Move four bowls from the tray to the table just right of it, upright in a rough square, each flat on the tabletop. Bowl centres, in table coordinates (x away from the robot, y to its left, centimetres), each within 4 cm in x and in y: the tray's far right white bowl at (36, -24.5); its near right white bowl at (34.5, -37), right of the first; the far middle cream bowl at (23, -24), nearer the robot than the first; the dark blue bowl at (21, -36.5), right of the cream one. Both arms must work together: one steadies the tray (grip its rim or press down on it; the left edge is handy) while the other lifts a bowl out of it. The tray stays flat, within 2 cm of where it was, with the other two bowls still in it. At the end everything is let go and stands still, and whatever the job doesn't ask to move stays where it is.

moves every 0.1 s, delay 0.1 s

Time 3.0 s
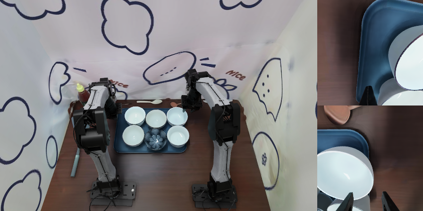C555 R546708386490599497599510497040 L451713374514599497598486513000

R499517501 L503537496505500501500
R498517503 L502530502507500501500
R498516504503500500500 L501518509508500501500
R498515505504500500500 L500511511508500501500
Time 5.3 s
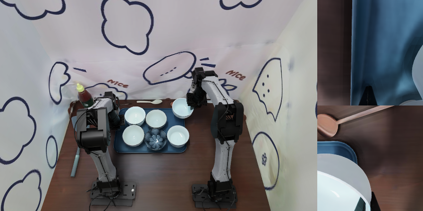C555 R556708392489599501599511494007 L453730369514599498598486512000

R532519503498495500494 L489506504
R514517501500495500494 L488507504
R503515502501495500494 L486506504
R501507503502496500494 L487506504502500502500
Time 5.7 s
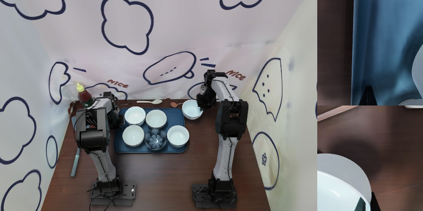C555 R567714392490599497599510494007 L453729369516599499598484512000

R501501504502497500494 L488506504502500503500
R501497503502498500494 L489506503501500503500
R501496502 L489506503501501504500
R501496501 L489506503501501504500
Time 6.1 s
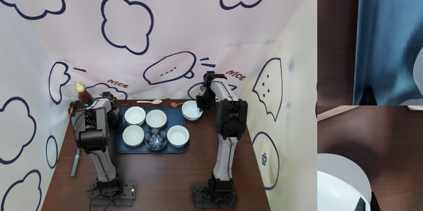C555 R567717393490599498599510495007 L452729370517599499598483513000

R501496500 L489506503501501504500
R501496500 L490506503501500503500
R501496500 L490506502501500503500
R501496499 L491506502501500504500
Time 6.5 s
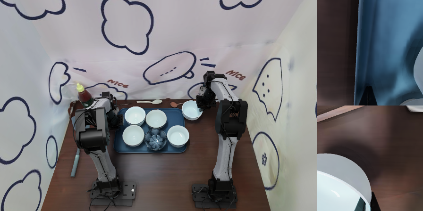C555 R567717393490599498599510496007 L452729370517598500598483512000

R501496500 L492506502500500504500
R501496500 L493506501500499504500
R500496500 L494506501500500503500
R500496500 L494506501500500503500
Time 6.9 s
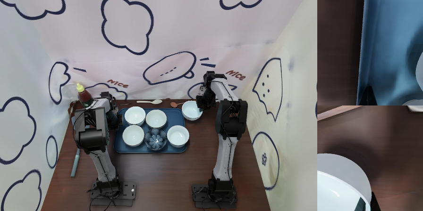C555 R567717393490599498599510497007 L451730370517599500598483512000

R500497501 L494506501500500503500
R500497501 L494506501500500503500
R500497502 L494506501500499503500
R500497501 L494506501500499503500
R500497501 L494506501500499503500
R500498500 L494506501500499503500
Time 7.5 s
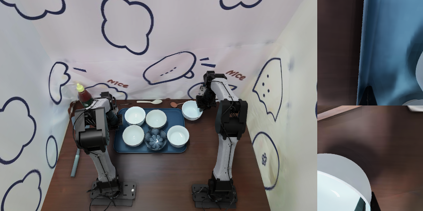C555 R567716393490599498599510497007 L451730370517599500598483511000

R500498500 L494506501500499503500
R500498501 L494506501500499503500
R500498500 L494506501500499503500
L494506501500499503500
L494506501500499503500
L494506501500499503500
L494506501500499503500
L494506501500499503500
L494506501500499503500
L493507501500499503500
L491509501500499503500
L489509501500499503500
L487509501500499503500
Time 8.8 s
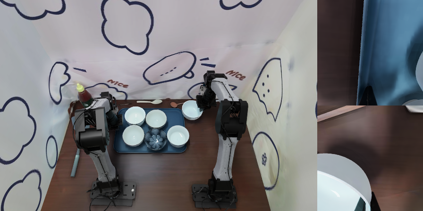C555 R567716393490599499599510497007 L451730370517598500598483511000

L485509501500499504500
L483509501500499505500
L483509501500499506500
L483509501499499506500
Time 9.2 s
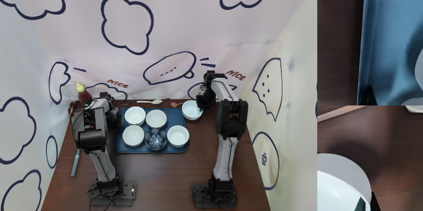C555 R567716393490599499599510497007 L451730370520598501597480511000

L483509501499499507500
L483509501499499507500
L483509502499499508500
L483509502499499508500
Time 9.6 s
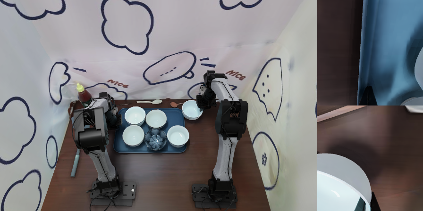C555 R567716393490599499599510497007 L451730370521598501597479510000

L483509501499498508500
L483509501499498508500
L483509502499498508500
L483509501499498508500
L483509502499498508500
L483509501499498508500
L483509501499498508500
R503504500 L486509501499498508500
R505507499 L489509501499498508500
R505514498 L492509501499498508500
R505518498 L495509501499499508500
R504514500 L497509500499498508500
R503508503 L499509500499498507500
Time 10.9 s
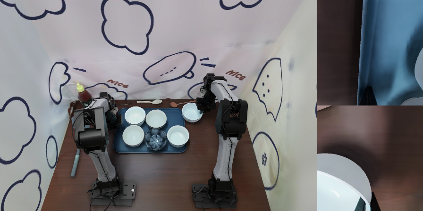C555 R568720392490599497599510496007 L451730370520598501597480510000

R502505504 L498509500500498506500
R501504503 L498509500500498506500
R501504502501498500520 L498509500500498505500
R501504502501498500520 L498509500500499505500
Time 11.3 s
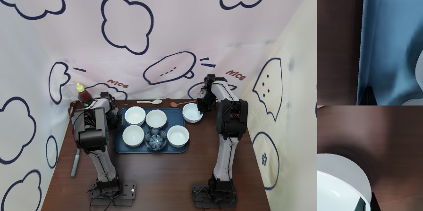C555 R568721392489599497599511496009 L451730370518598500598482511000

R501504502500499500516 L498509500500499504500
R500503501 L498509500500499504500
R500502499 L498509500500499504500
R500502499 L498509500500499504500
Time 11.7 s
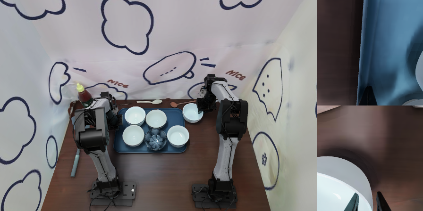C555 R568721393489599499599511497026 L451730370518598500598482511000

R502490499499499500514 L498509500500499504500
R503478499499499500514 L498509500500499504500
R505459499499500501508 L498509500500499504500
R506446497 L498509500500499504500
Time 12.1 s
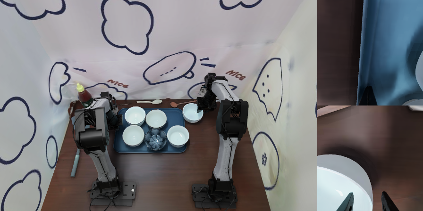C555 R569718393489599500599511498040 L451730370518598500598482511000

R492447477498501502500 L498509500500499504500
R476454455496500503500 L498509500500499504500
R460472436494500503500 L498509500500499504500
R449484432496501503500 L498509500500499504500
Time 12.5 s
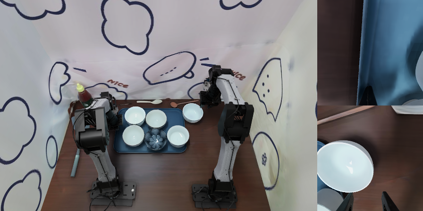C555 R568702389488599502599512498040 L451730370518598500598482511000

R446497436497502503500 L498509500500499504500
R449504445499504503500 L498509500500499504500
R460510460501505503500 L498509500500499504500
R468515470502506502500 L498509500500499504500
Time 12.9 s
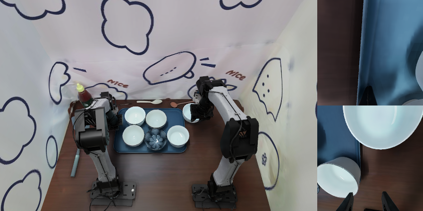C555 R552700365486599496599514502040 L451730370518598500598482511000

R481519484502506502500 L498509500500499504500
R489521495502506501500 L498509500500499504500
R495514503502505501500 L498509500500499504500
R497507505502504500500 L498509500500499504500
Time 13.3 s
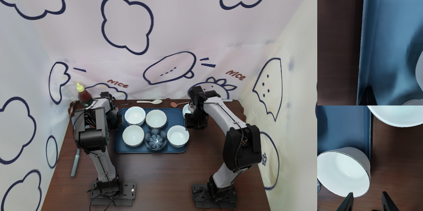C555 R546705357485599497599515499040 L451730370518598500598482511000

R497502505502502500500 L498509500500499504500
R498502502 L498509500500499504500
R498502500 L498509500500499504500
R498502500 L498509500500499504500
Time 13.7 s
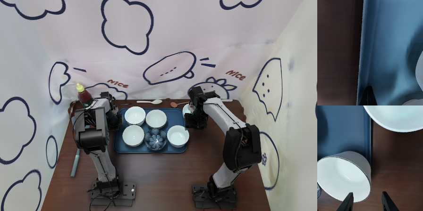C555 R546706359484599499599516498040 L451730370518598500598482511000

R499502499 L498509500500499504500
R500502499 L498509500500499504500
L498509500500499504500
L498509500500499504500
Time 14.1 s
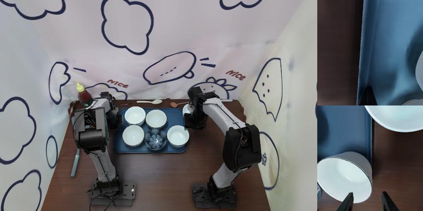C555 R545707359484599499599516497040 L451730370518598500598482511000

L498509500500499504500
L498509500500499504500
L498509500500499504500
R499511497500500499500 L498509500500499504500
R498521495501500497500 L498509500500499504500
R498528494501500496500 L498509500500499504500
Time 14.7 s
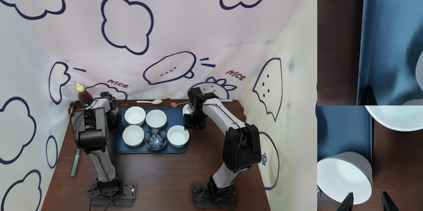C555 R545709358485599498599515497040 L451730370518598500598482511000

R498528497503500496500 L498509500500499504500
R499519503504501497500 L498509500500499504500
R500513506504501498500 L498509500500499504500
R500505508504501499460 L498509500500499504500
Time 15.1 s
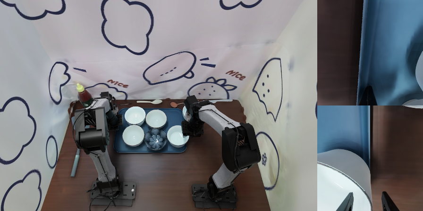C555 R544717354488599497599512498040 L451730370518598500598482511000

R501503506503501499460 L498509500500499504500
R501501503502501499483 L498509500500499504500
R500500502 L498509500500499504500
R500500502 L498509500500499504500
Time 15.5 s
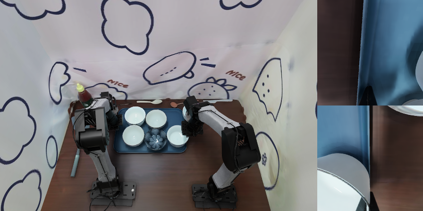C555 R544718355489599499599511497005 L451730370518598500598482511000

R500500502 L498509500500499504500
R500492502 L498509500500499504500
R501484503 L498509500500499504500
R503469503 L498509500500499504500
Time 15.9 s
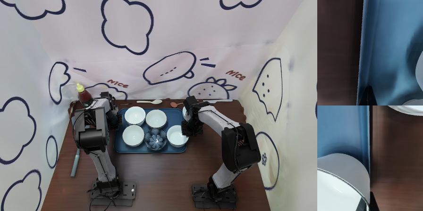C555 R544718355489599500599511497005 L451730370518598500598482511000

R505453504 L498509500500499504500
R526453506501500502497 L498509500500499504500
R547461504 L498509500500499504500
R566478500497499503497 L498509500500499504500
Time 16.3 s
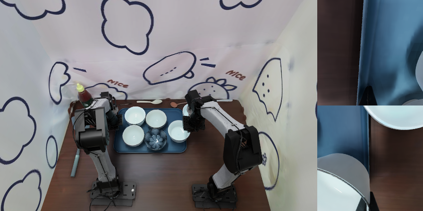C555 R548708358490599503599511496005 L451730370518598500598483511000

R570488498496496503497 L498509500500499504500
R565492504497493504497 L498509500500499504500
R561494511498491505497 L498509500500499504500
R557497522498491505497 L498509500500499504500
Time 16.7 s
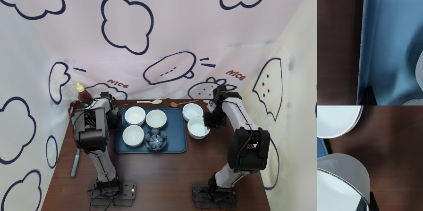C555 R572705360490600501599510490005 L451730370518598500598483511000

R554499529498491506497 L498509500500499504500
R546501538498492506497 L498509500500499504500
R539503544498492507497 L498509500500499504500
R525513536498493507497 L498509500500499504500
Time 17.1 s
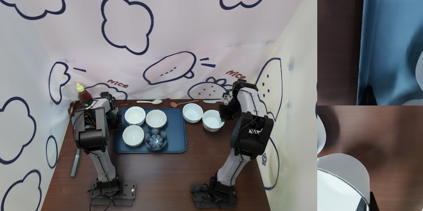C555 R592706373490599500599510492004 L451730370518598500598483511000

R514521525497495507497 L498509500500499504500
R501523508497496507497 L498509500500499504500
R497520503498497506497 L498509500500499504500
R496511502500498505497 L498509500500499504500
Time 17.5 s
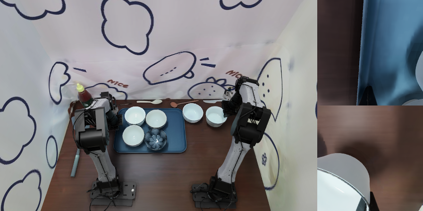C555 R598712382488599497599512495004 L451730370518598500598483511000

R496507500500498505497 L498509500500499504500
R496504499499498505497 L498509500500499504500
R496504498499498505497 L498509500500499504500
R496504498499499505497 L498509500500499504500
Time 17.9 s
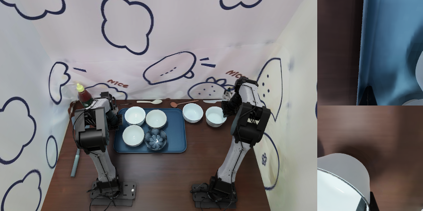C555 R598714382488599498599512496004 L451730370518598500598483511000

R496504498499499505497 L498509500500499504500
R496504498499499505497 L498509500500499504500
R497503497498499504497 L498509500500499504500
R498501497498500503497 L498509500500499504500
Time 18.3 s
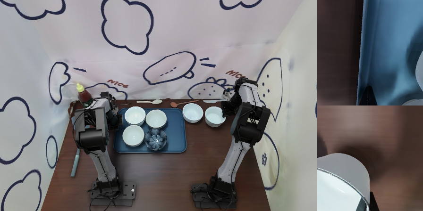C555 R597715383485599498599515497004 L451730370518598500598483511000

R499499497 L498509500500499504500
R500497499 L498509500500499504500
R501497500 L498509500500499504500
R501497501 L498509500500499504500
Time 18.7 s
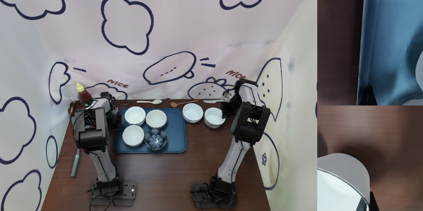C555 R596715381483598496599517497004 L451730370518598500598483511000

R501497502 L498509500500499504500
R501498502 L498509500500499504500
L498509500500499504500
L498509500500499504500
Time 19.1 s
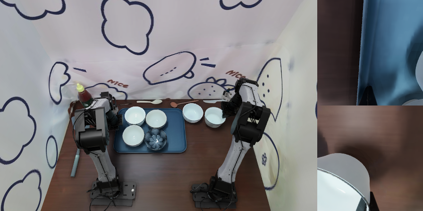C555 R596715382483599497599517497004 L451730370518598500598483511000

L498509500500499504500
L498509500500499504500
R500505499 L498509500500499504500
R500509499 L498509500500499504500
R499516498 L498509500500499504500
R499522497 L498509500500499504500
R499520497 L498509500500499504500
R500515500 L498509500500499504500
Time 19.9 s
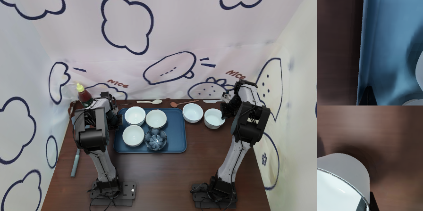C555 R596718381483598496598517497004 L451730370518598500598483511000

R501509502502500499523 L498509500500499504500
R501507501501500499523 L498509500500499504500
R500506499501500499516 L498509500500499504500
R501506499 L498509500500499504500
